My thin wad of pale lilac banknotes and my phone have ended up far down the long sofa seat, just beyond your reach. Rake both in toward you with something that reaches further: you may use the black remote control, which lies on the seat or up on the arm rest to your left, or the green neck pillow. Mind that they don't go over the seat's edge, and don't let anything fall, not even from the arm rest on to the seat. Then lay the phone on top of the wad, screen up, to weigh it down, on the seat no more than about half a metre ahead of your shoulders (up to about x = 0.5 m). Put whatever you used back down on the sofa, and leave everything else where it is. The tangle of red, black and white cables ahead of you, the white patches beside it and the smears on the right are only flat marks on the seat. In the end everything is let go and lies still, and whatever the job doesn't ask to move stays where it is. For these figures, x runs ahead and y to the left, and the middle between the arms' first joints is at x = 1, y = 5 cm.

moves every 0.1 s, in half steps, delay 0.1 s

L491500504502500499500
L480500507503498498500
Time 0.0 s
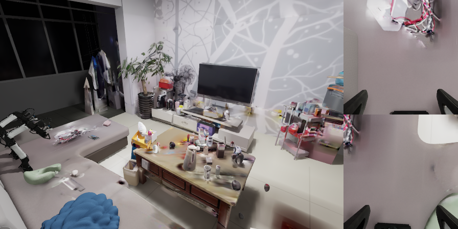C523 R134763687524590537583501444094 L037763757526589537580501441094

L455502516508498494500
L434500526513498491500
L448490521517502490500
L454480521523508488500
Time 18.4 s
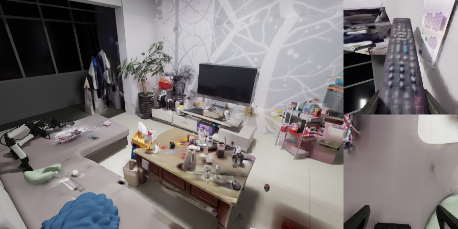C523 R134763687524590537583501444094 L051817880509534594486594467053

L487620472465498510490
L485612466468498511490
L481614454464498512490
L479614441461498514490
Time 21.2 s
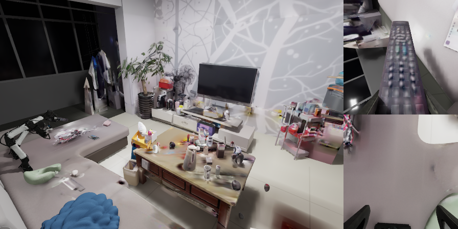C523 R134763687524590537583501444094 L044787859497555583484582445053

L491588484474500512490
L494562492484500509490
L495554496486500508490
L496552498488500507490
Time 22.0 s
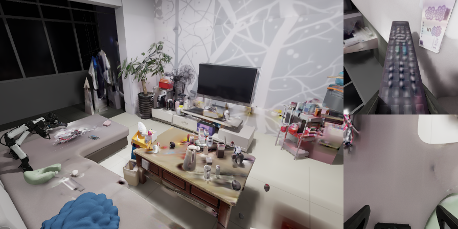C523 R134763687524590537583501444094 L043798857493564576481574436053

L500494500
L500494500
L501494502
L501494502
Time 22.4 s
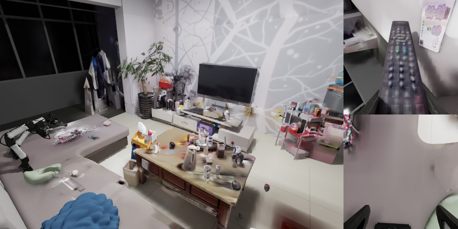C523 R134763687524590537583501444094 L043798857493564576480574436053

L500494500
L500494500
L500494500
L503494500
L500494500
L500494500
L500494500
L500496500
L501496502
L501494502
L496506505502498496490
L494518509505496494490
L503536508502496493490
L514542505502496493490
L515528504501496494490
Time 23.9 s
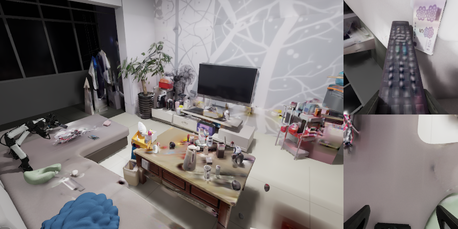C523 R134763687524590537583501444094 L042806856492567574479571433053

L517534500496496495490
L510550490489496498490
L503566483483494500490
L496570474476494505490
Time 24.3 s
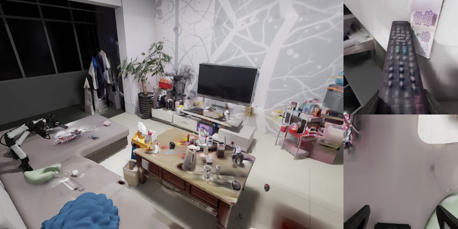C523 R134763687524590537583501444094 L044806856493567574480571433053

L493572463470494507490
L491572450465492510490
L488572439461492511490
L487566428458492513490
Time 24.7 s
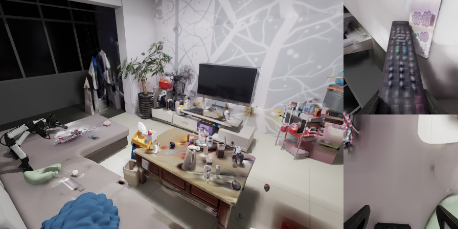C523 R134763687524590537583501444094 L044806854491569572481570431053

L485562415455494516490
L484556403451494518490
L480552391447494519490
L476546376441496521490
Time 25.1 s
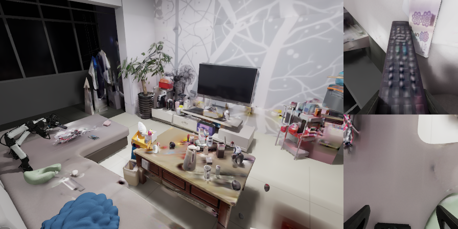C523 R134763687524590537583501444094 L045805852488571570483568429053

L474542366438498523490
L467544353441498524490
L463544344444498521490
L463550368450498519490
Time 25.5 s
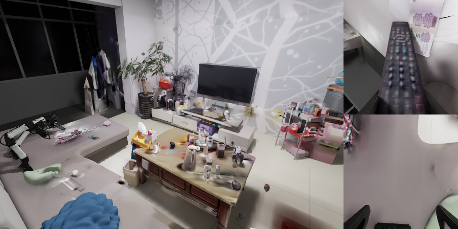C523 R134763687524590537583501444094 L044802840483578561480558421053

L462552374457498516490
L462558377465498513490
L462558377467498512490
L464556373465500513490
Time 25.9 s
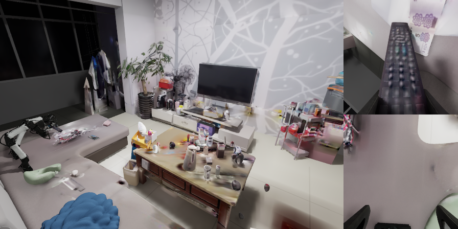C523 R134763687524590537583501444094 L041802827481580557481554418053

L467558378468500511490
L469558384469502512490
L469556376468502514490
L468556372468502514490
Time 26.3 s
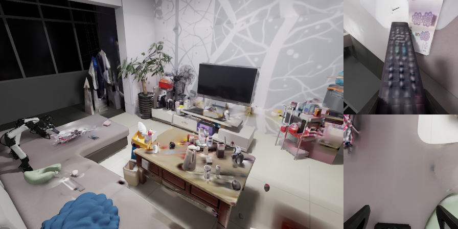C523 R134763687524590537583501444094 L038802816481580557481554418053

L470556381468502514490
L465554374467502512490
L463554371468502514490
L465554377468502514490
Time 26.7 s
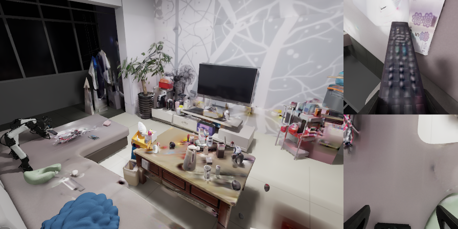C523 R134763687524590537583501444094 L036802805480580557481554418053

R500500503502498499500 L464554373468502514490
R498502504502496496500 L464554370468502514490
R499502506504496495500 L464552380468502514490
R498504511509488489500 L465548384468502514490
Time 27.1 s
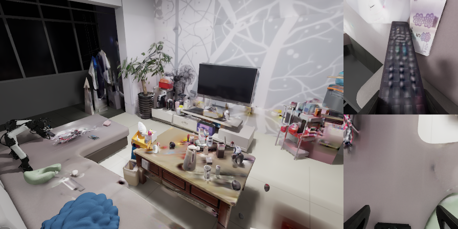C523 R134765687523590537583501444094 L034801793480580557481554418053

R497498520515480479500 L465546392471502514490
R496496528520470470500 L474528417479502508490
R494490539527464466500 L484510447486502505490
R496490545528460464500 L492484479493500500490
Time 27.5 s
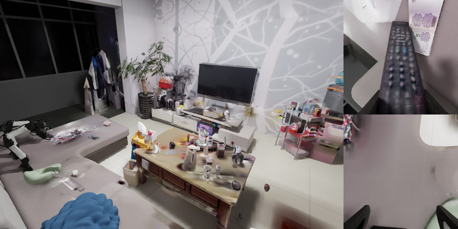C523 R133768687526587542588497452094 L033801786480580557480553418053

R498486548530460463500 L500460497499500498490
R500482544526466468500 L502450503500502497490
R499480546528466467500 L507428510502504493490
R497480547528464464500 L508422507500506493490
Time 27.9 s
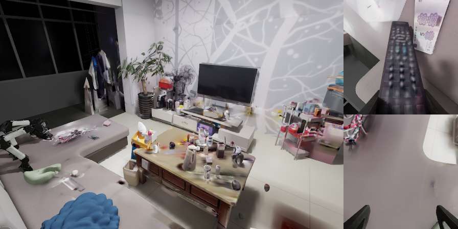C523 R132770691529580552593491463094 L034796788482579559481555419053

R495480541525468469500 L506436498495506496490
R495478544527466466500 L515458487494518492490
R495476548530462463500 L524482475492526489490
R489484550530458460500 L535498467494538482490
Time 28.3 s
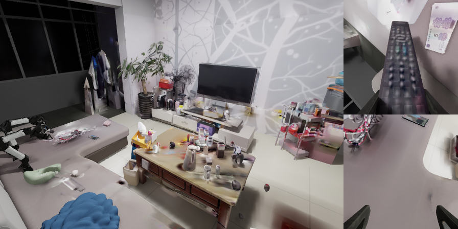C523 R132773695530572563595482476094 L038786790490578562478559422053

R491478551534456458500 L544496463499544476490
R491474551535454457500 L550498463504548472490
R491472551537454456500 L560494474509550469490
R491468551537454453500 L564492483510550466490
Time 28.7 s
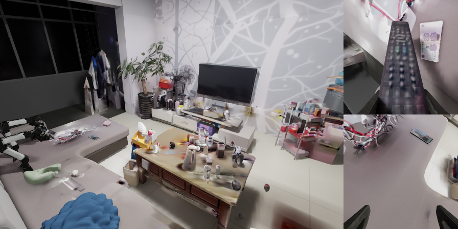C523 R129776700525561575595470493094 L044787784510579561468561427053

R491468549537454453500 L565488484511550465490
R491466546537456453500 L568484485513550463490
R492464543537456453500 L569482482514552462490
R489466543537456453500 L570480481515552459490
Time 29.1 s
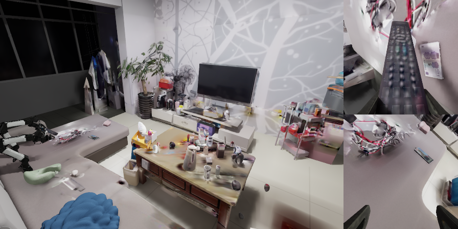C523 R128779706517548586590456506094 L052788781534574558462567436053

R489468543537456453500 L570478481515554459490
R488474541536456454500 L571474478515554459490
R490480540535456457500 L571472475516554458490
R488480538535456457500 L572472472516554458490
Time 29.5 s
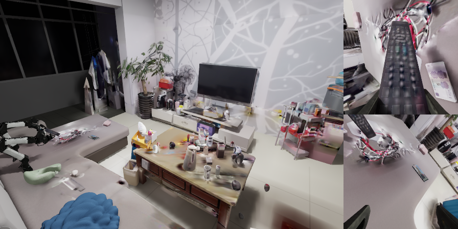C523 R127779710509536593580442515094 L059789779554567551459574446053

R487480537536456454500 L570472471516556458490
R483480535536456454500 L569472472515556459490
R482482533536456454500 L566476472512556459490
R482482530534456455500 L565488470510556460490
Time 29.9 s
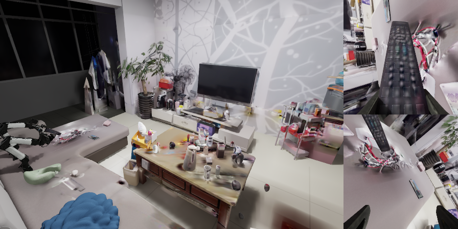C523 R125781717493522597565427521094 L070786775577551539462585463053

R481484529534456455500 L562496467509556461490
R479488525534456455500 L561496465509558461490
R479490525534456455500 L560492464510558463490
R476490525534456455500 L559490459510558463490
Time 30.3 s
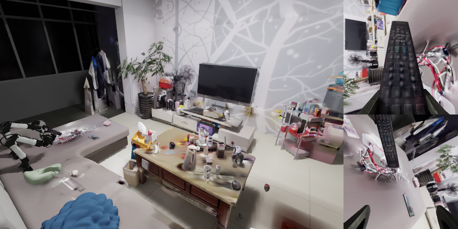C523 R125782721479514597550416523094 L077787773589539523467590472053

R476488525534456455500 L559490455510560463490
R479482525534458455500 L556490451508558464490
R479478525533460456500 L553488451508556467490
R478480521527466463500 L543484457508548470490
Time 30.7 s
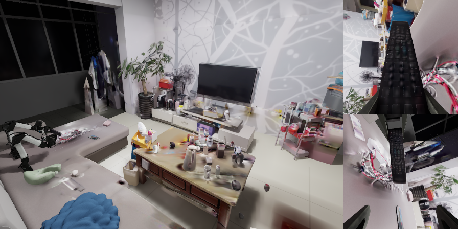C523 R123785725462506592530406519094 L087788769597524502477596484053

R479486515525470469500 L533480464506542474490
R482490513519474476500 L526478468503536478490
R485494513516476478500 L524480472500534480490
R487492512516478481500 L521484475500532483490
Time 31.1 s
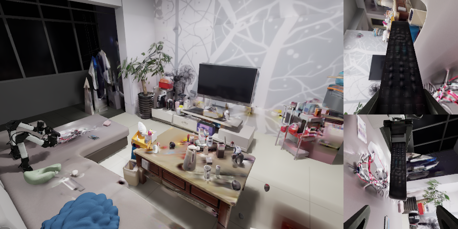C523 R122784727453504588517402513094 L091787766598514489485598491053

R487494512513480483500 L518488477498528487490
R488502511511482487500 L518492477496526488490
R488502511509482486500 L518492477496526488490
R489502508506486491500 L513494481494522492490
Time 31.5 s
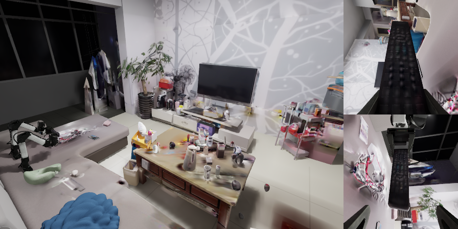C523 R121784729447503585509401508094 L094786765598508481491599495053

R490500507504488495500 L507496485494518495490
R491504504498492501500 L503496488493514498490
R492506503498492504500 L502500489492512499490
R494506505496494505500 L502504489490510500490
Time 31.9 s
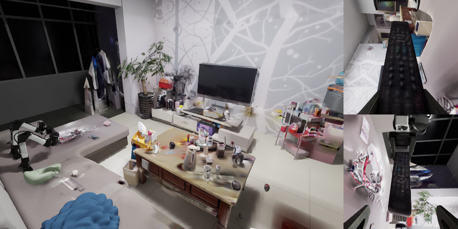C523 R121783729446502584505400506094 L095785764597506478493600497053

R494506505496494505500 L500506490488510501490
R495502504498494504500 L501506492491508501490
L501504494494506502490
hold
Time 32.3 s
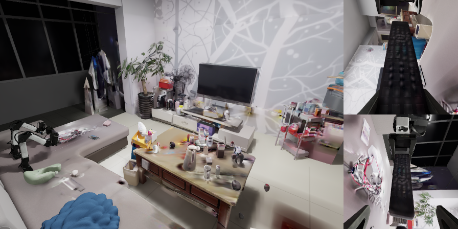C523 R120784729443502582505400506094 L095785763596505474493600494053

hold
L500506500
L500506500
L500506500
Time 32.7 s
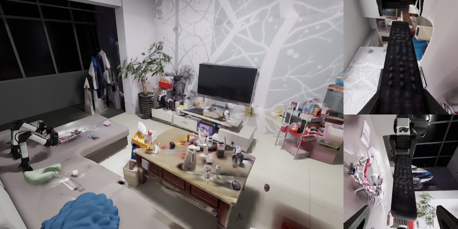C523 R120784729443502582506400507094 L095785763596505473493600494053

L500506500
L500506500
L500504500
hold
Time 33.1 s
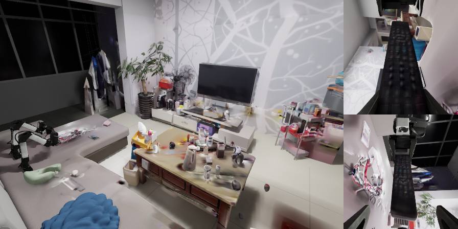C523 R120784729443502582507400507094 L095785763596505473492599493053

hold
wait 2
R501500504
R500500507
R499502516499500498495
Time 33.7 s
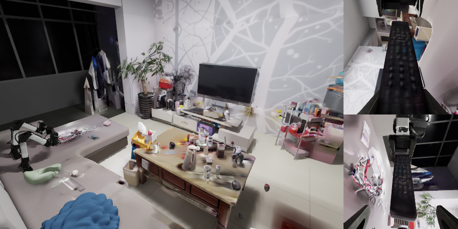C523 R120784730443502582507401507094 L095785763596505473492599492053

R499500523500502497495
R502502533500502497490
R504506536500504497493
R508504534
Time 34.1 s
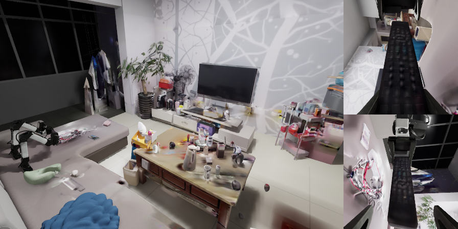C523 R118784734440502580507401508083 L095785763596505473492599492053

R508500529500506497494
R509498523502506496494
R509500523500506497500
R509504523500506497500
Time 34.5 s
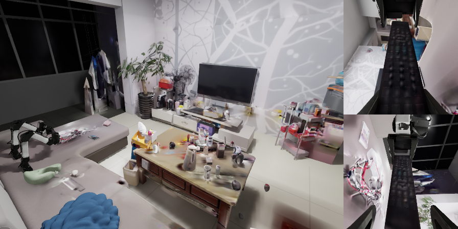C523 R118784737439503580506400508077 L095785763596506473492599493053

R509504519500506497500
R509502516499506498500
R509502516500506500500
R508502514502506499460
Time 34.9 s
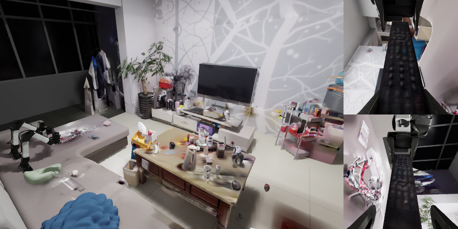C523 R118784739439503579506401508077 L095785763596506473492599493053

R507504510502506499460
R508498507502508496460
R509496506504508495460
R509496506504508495460
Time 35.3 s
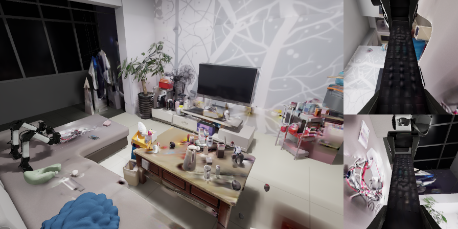C523 R118785740439503579507401509045 L095786763596506473492599493053

R509496506504508495460
R506496505504506495490
R508496504504506495490
R508496504504506495490
R506496505504506495490
R506496505504506495490
R506496505504506495490
R505496504504504495490
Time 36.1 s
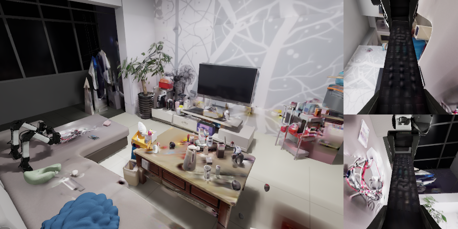C523 R119785740440503580507401509045 L095786763596506474492599493053

R506496501502504496490
R506496501
R504496499
R503496500
